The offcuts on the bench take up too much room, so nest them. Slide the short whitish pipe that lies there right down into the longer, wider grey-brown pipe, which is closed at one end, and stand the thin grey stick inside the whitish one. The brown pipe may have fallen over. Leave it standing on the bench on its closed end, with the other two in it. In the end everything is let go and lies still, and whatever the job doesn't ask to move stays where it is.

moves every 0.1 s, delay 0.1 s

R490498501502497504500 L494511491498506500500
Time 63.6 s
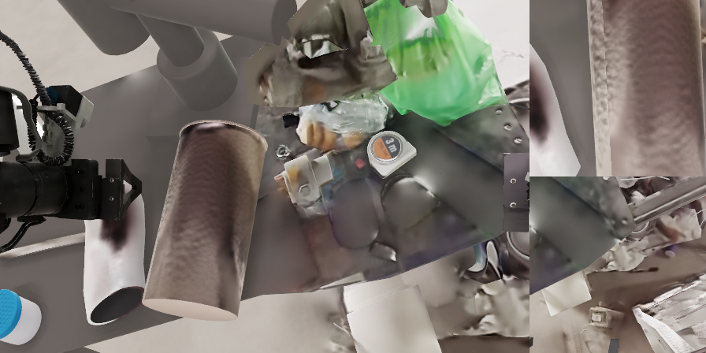C558 R534638310507587548599501484094 L403640332509589545598500481094

R481496503503494507500 L488521482496512500500
R478495503503494508500 L488521480496514500500
R470493503505491512500 L492515480500515499500
R464491503505490515500 L497511480502517498500
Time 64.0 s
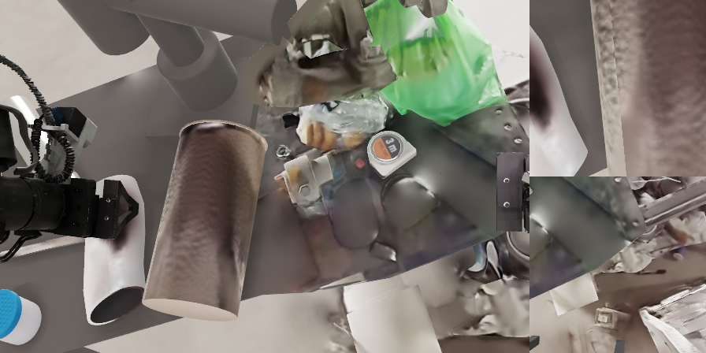C558 R530637311501587550599506488094 L398649328511592538597499474094

R459490502506489517500 L497514478502517497500
R455488501506488518500 L496514479502517496500
R455487499505488518500 L496519476503518495487
R456487498505488518500 L495522473504519494487
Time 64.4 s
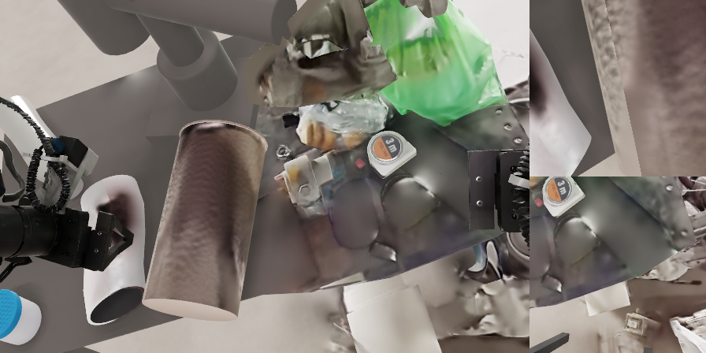C558 R521636313484584553598519499094 L394656321518592534593496464088

R465488496504490515500 L499517477505517495493
R465487495503490516500 L503512482507516496478
R462487495503489517500 L505510484508515495478
R468489494502491514500 L502514481508513495488
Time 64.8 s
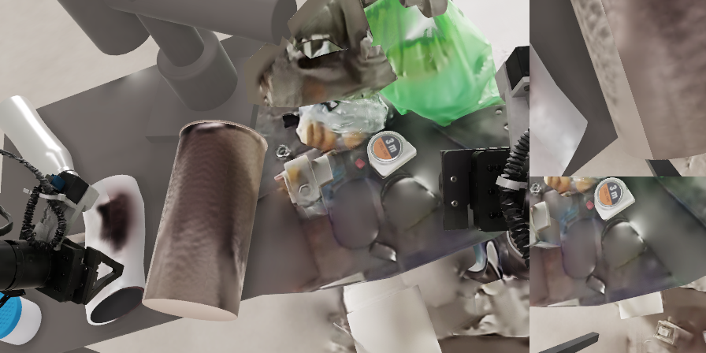C558 R513634314470579553595530509094 L390663314525591533588493454060

R476491494501494511500 L501516480509512495500
R485493494500497508500 L502516480511512495500
R488494493500498506500 L503516481512511495500
R489495493500498505500 L504514483513510496500
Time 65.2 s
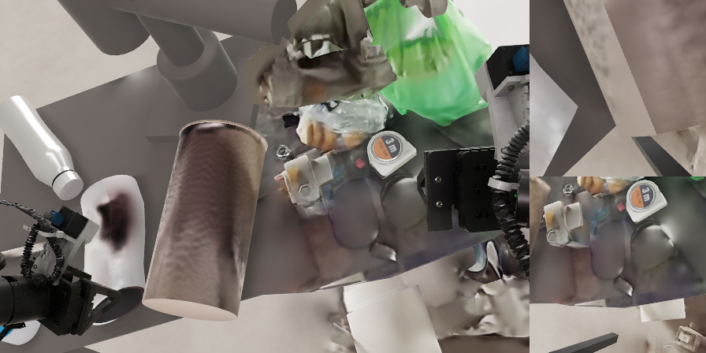C558 R510633314464577553593535512094 L387671307530588536585492449059

R490495494500498505500 L506511486513509497500
R491496494500498504500 L507508490513508498500
R494496494 L508502495511507498500
R496497495 L508501496509506498500
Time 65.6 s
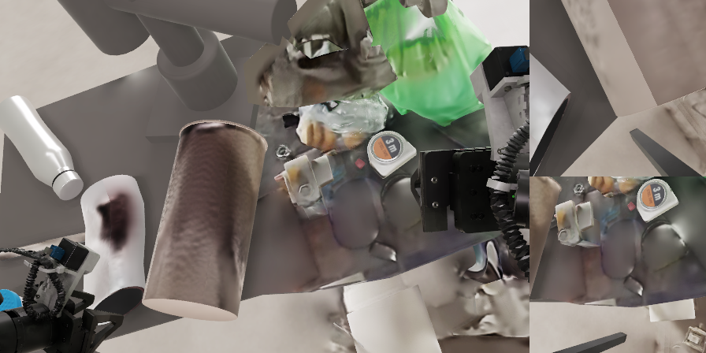C558 R507632313460575552591539513094 L386676302533585541583495444059

R498498497 L507500497508504497500
L507501495507503497500
L508501495507502497500
L509501495507503497500
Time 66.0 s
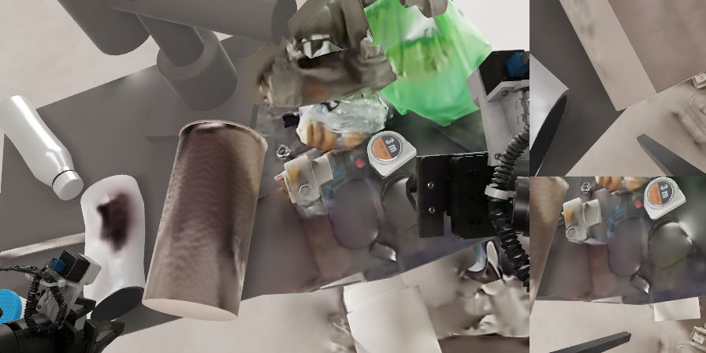C558 R507632312460575552591539514094 L385678301533584544582498442059

L509501495507502497500
L508499496507502496500
L509497498506502496500
L510495500505502496500
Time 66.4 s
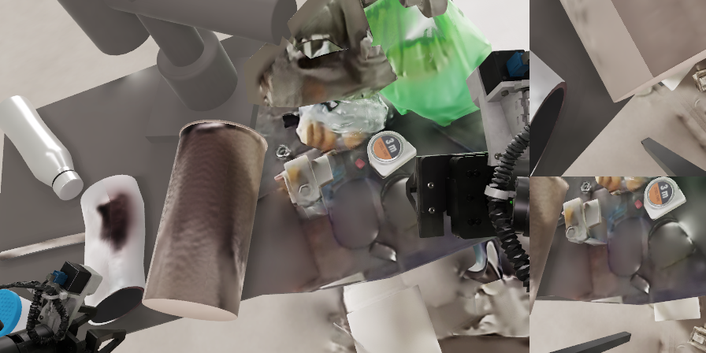C558 R507632312460575552591539514094 L385680299533582546581500442059

L511495501504502496500
L511495501503501495500
L511495501503500495500
L510495500502500495500
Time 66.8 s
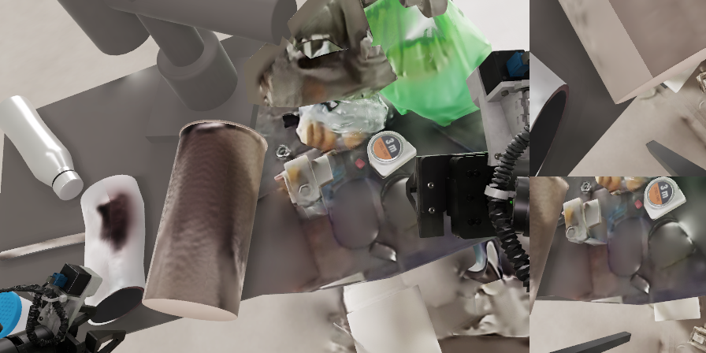C558 R507632312460575552591539514094 L385680300534581548580501441059

L509496499501500496500
L507497498500500496500
L505499497
L503500498
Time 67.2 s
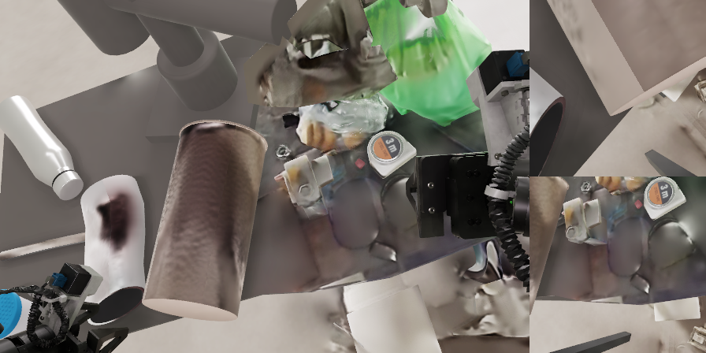C558 R507632312460575552591539514094 L387679300536579549580500440059

L502500498
hold
hold
hold
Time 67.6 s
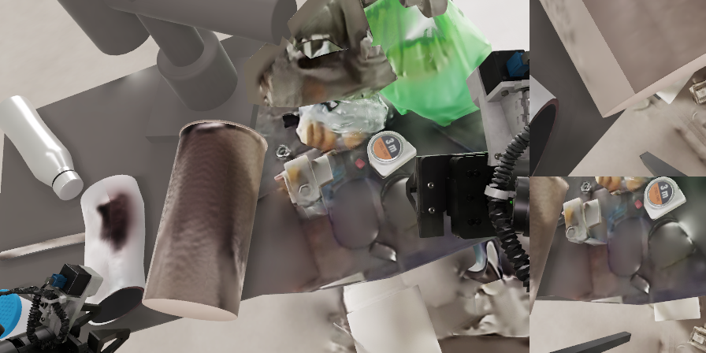C558 R507632312460575552591539514094 L388679299537579549580499441059

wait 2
L504513506
L510525513
L507524515
L503525521502498504500
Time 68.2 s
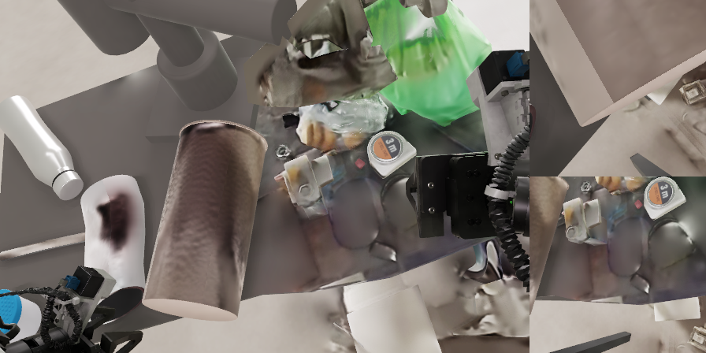C558 R507632312460575552591539514094 L393685299542579545578494438059

L499527526503496505500
L499523524504497505500
L497522527504496505500
L495522530505495506500
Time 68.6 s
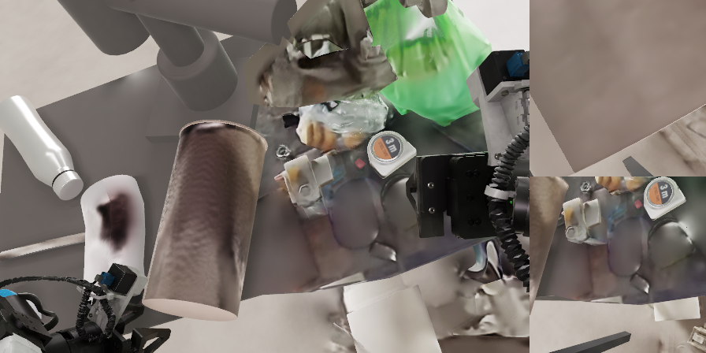C558 R507632312460575552591539514094 L397693303541580544579493439059

L499520530505496505500
L498514529506496505500
L498505528507496505500
L500500527508496506500
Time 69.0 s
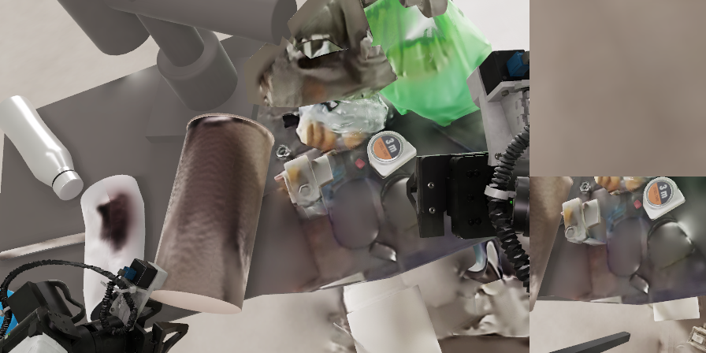C558 R507632312460575552591539514094 L401700306542580542579491439059

L505497525508495506500
L509495523507494506500
L512494521507490505500
L514494519507485505500
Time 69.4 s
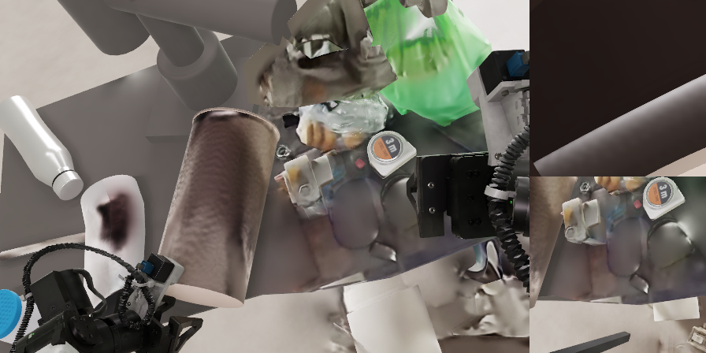C558 R507632312460575552591539514094 L407701307540581543579493439059

L510495517506483504500
L505496517505482503500
L500495518505481503500
L500495518505482503500
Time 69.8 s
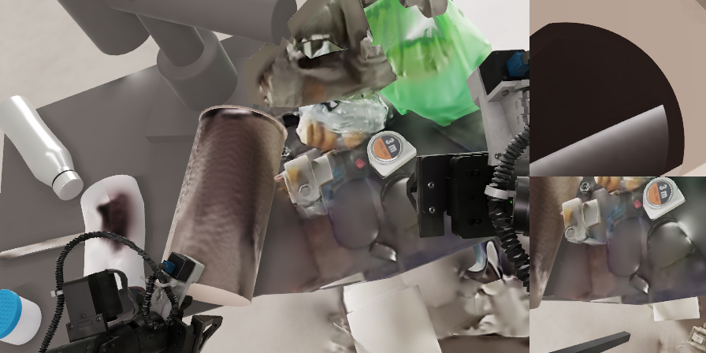C558 R507632312460575552591539514094 L414701307535581547584496446059

L502495516506483503500
L502495516506484503500
L503495515506484503500
L503495514506483502500
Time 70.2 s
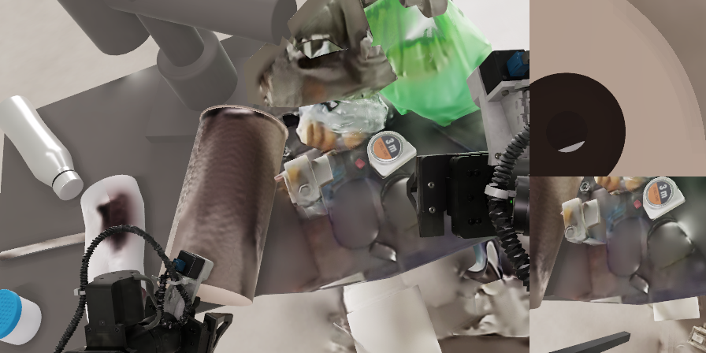C558 R507632312460575552591539514094 L418701307531582549587496451059

L508494513506480502500
L513493513507477502500
L516492513507475501500
L516490516509472500500
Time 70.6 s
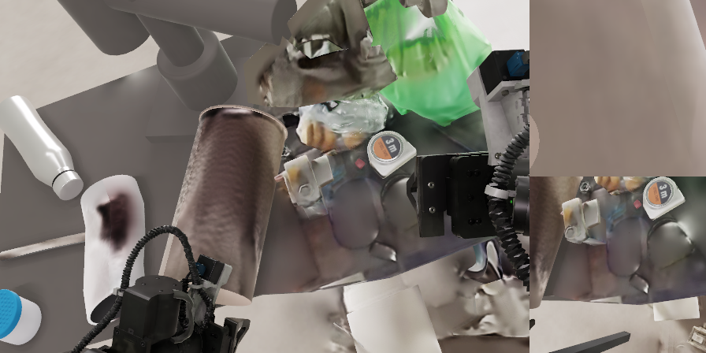C558 R507632312460575552591539514094 L425703303524585547590498457059

L517485521512470499500
L520481522513469497500
L523477523515469495500
L528473524516470492500
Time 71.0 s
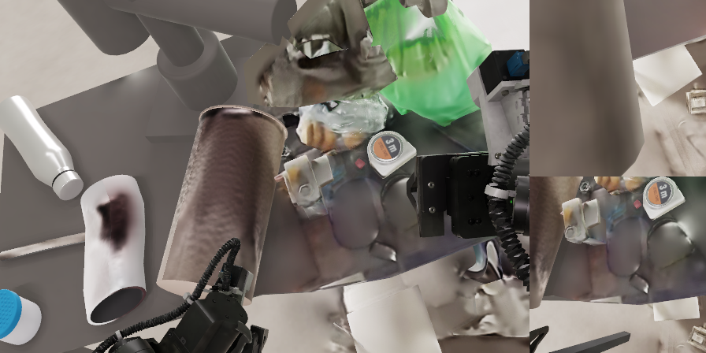C558 R507632312460575552591539514094 L429706300508587548596506472059

L531473523516472491500
L532476521516473491500
L531479517514475492500
L530480515514477493500
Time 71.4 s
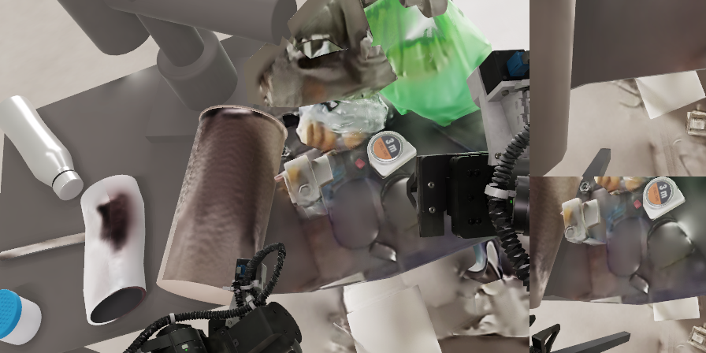C558 R507632312460575552591539514094 L438704301498586552599507491059

L528481514513478493500
L526483513512480495500
L518485512512484495500
L517486512511486496500
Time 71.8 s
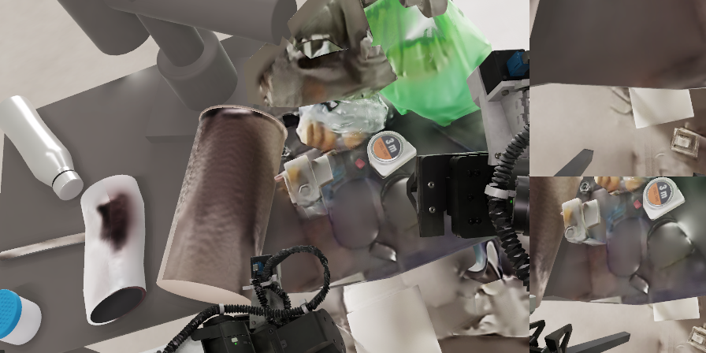C558 R507632312460575552591539514094 L445703302491584553600505508059

L515487511511488497500
L518487511511489498500
L515488510511492497500
L513488510510492498500
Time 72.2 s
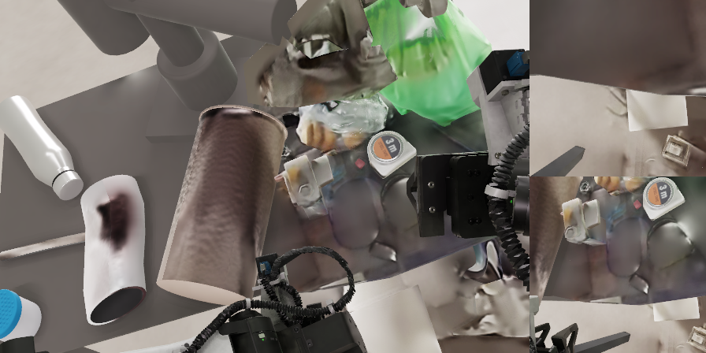C558 R507632312460575552591539514094 L448703302487584553598505517059

L513488510510492498500
L516489510510493499500
L517489510510493499500
L514489510510494499500
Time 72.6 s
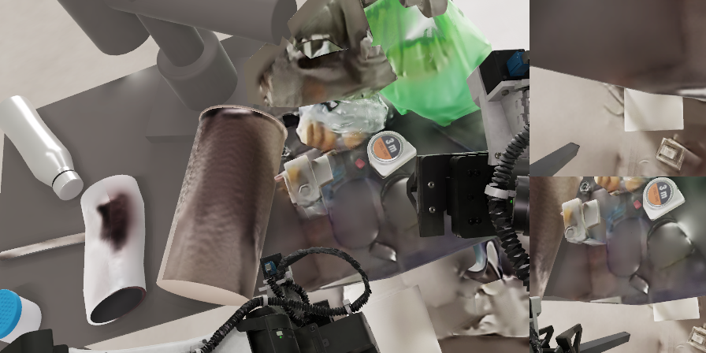C558 R507632312460575552591539514094 L450702301484584552597505523059

L511489510510496499500
L508490510510497499500
L507490510510498499500
L507490510510499499500
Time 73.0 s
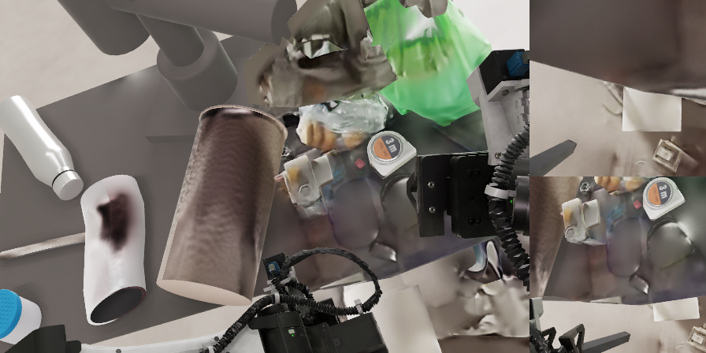C558 R507632312460575552591539514094 L451702301482584552596504526059

L508490511510499499500
L507491510509500500500
L505493508507500500500
L502495506505500500500
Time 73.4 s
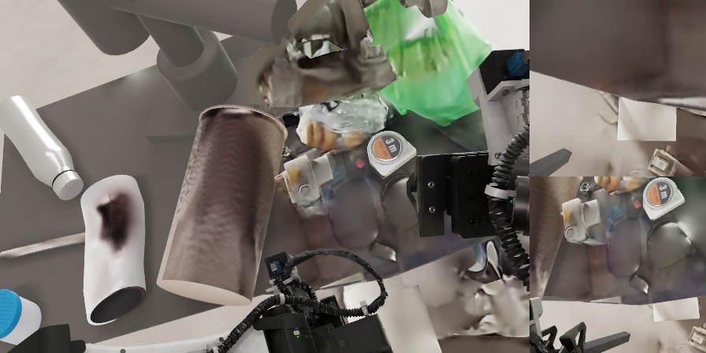C558 R507632312460575552591539514094 L453700303482581557596502527059

L501497504
L501499502
hold
hold
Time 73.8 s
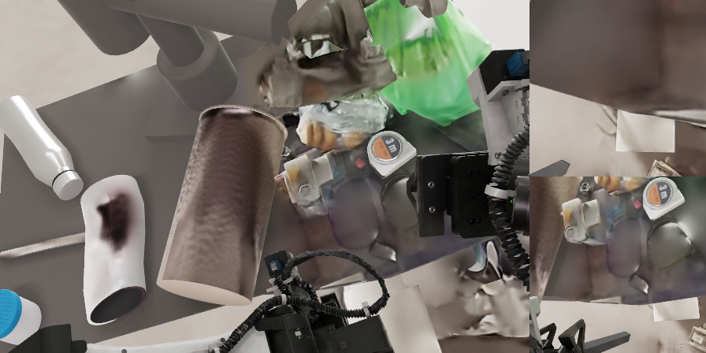C558 R507632312460575552591539514094 L453700304482579559596502527059

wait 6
L502483493
L503465485498501500500
L489462485492503505500
L469468487485505510500
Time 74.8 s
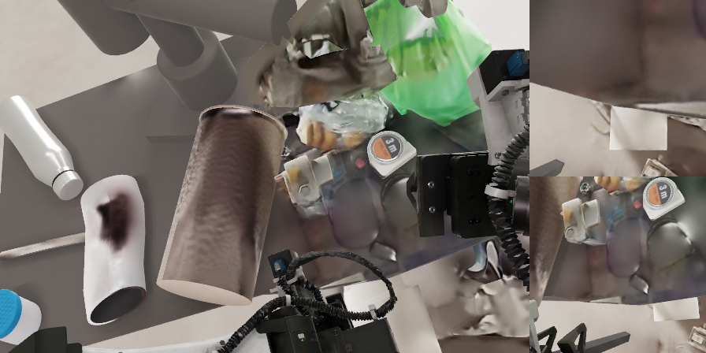C558 R507632312460575552591539514094 L457693302486579560597499524059

L450482490479507515500
L444491492476509518500
L445495491473512516500
L447497489471514514500
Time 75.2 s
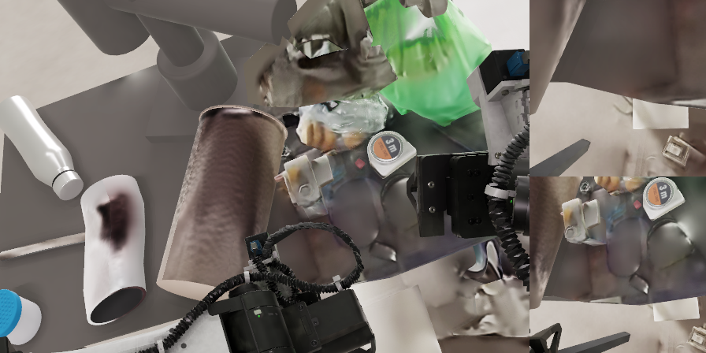C558 R507632312460575552591539514094 L445687303479586547597512520059

L446497487470516509500
L447497484469517505500
L455498482472517501500
L464500481476516499500
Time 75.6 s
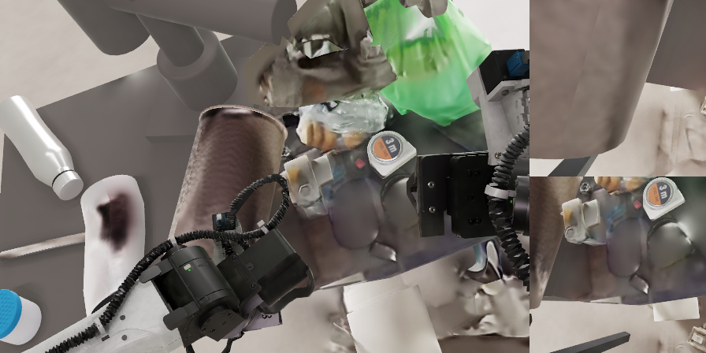C558 R507632312460575552591539514094 L430684305479594528598519510059

L472502480479516497500
L475502481481514496500
L476501482484513493500
L478500483486513491500
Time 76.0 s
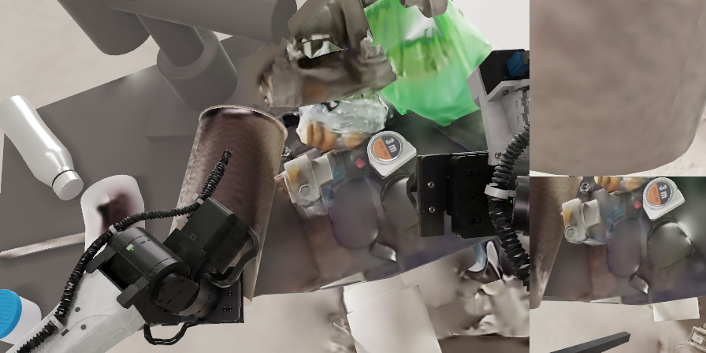C558 R507632312460575552591539514094 L422683304484597516599516499059

L480499484488513489500
L483499485489513488500
L486499486491514487507
L489499488494514486507
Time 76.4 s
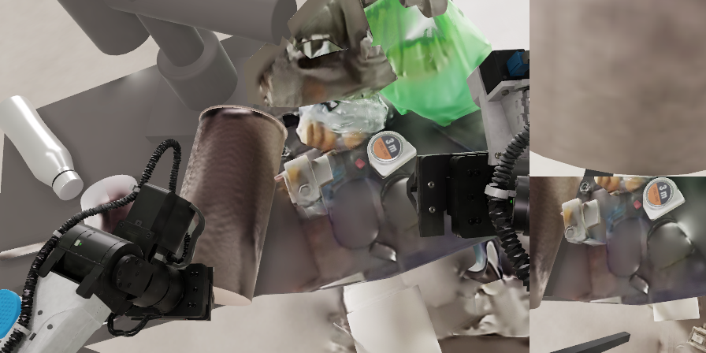C558 R507632312460575552591539514094 L414681305493599511600507494062

L491498489497515485509
L493497490499515484506
L495498491501515485500
L498499492502515486500
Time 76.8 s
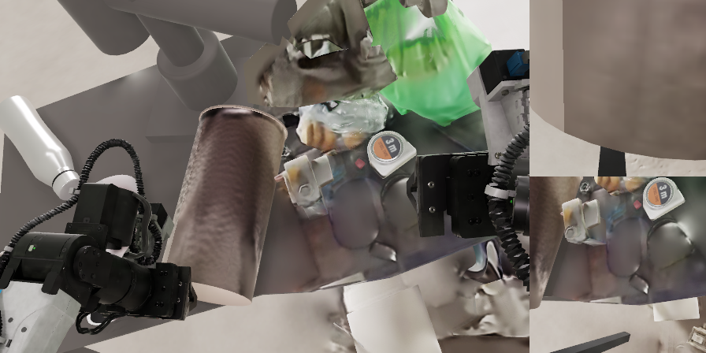C558 R507632312460575552591539514094 L407680305504599512599498487071

L499499494504515486500
L500498496505515486500
L497497499510517485500
L496496502515520484500
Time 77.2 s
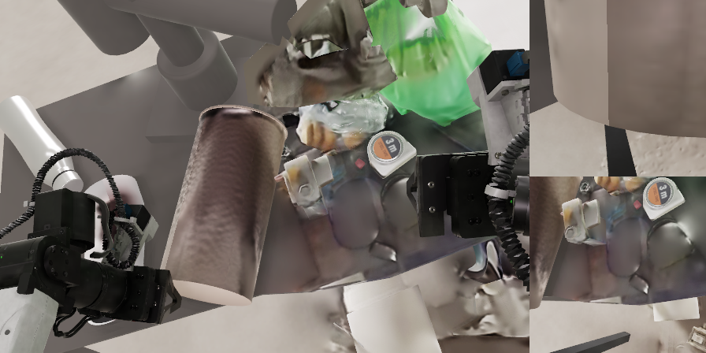C558 R507632312460575552591539514094 L402679306513598515597490479071

L497496505519523485500
L500495508522525487500
L507495507519522490500
L507495510521521491500
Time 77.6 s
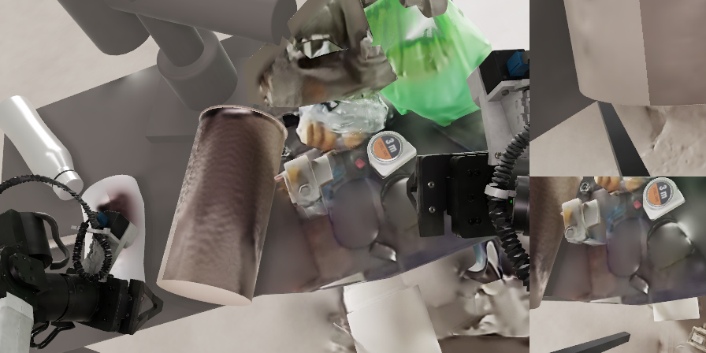C558 R507632312460575552591539514094 L397679306525594524592484465071

L507495511521520492500
L505496510520516492500
L506495511521517493500
L507496511523518493500
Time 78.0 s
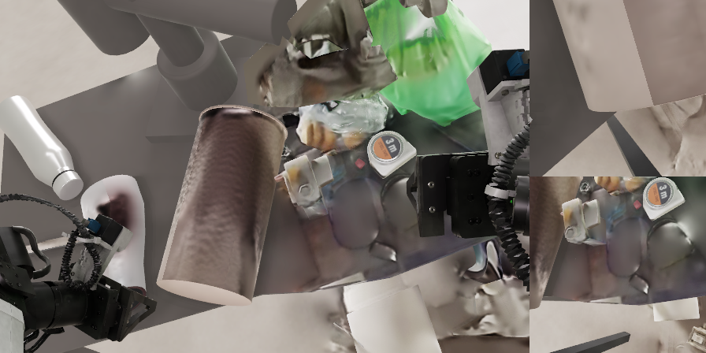C558 R507632312460575552591539514094 L395679308532589532586487451071

L507496510520516494500
L507497511522517494500
L507496513524519494500
L507496511520515494500
